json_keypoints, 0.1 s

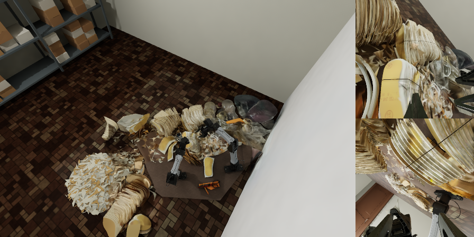R 328 40 283, 3 72 -70, -67 -50 -54, 61. L 305 180 294, 85 -31 -44, -1 -82 57, 1. Camera -552 382 1973, 55 -8 -83, -15 -99 0
{"right": {"points": [325.3, -45.7, 366.2, 355.8, 60.8, 304.7, 301.0, 20.0, 260.6]}, "left": {"points": [203.9, 216.5, 346.6, 305.4, 171.2, 300.2, 305.5, 188.3, 288.4]}}

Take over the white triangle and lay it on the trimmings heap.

{"right": {"points": [318.1, -73.6, 374.5, 354.3, 30.0, 311.1, 297.3, -8.8, 267.6]}, "left": {"points": [198.4, 237.1, 341.8, 298.2, 191.8, 291.9, 298.7, 208.8, 281.4]}}
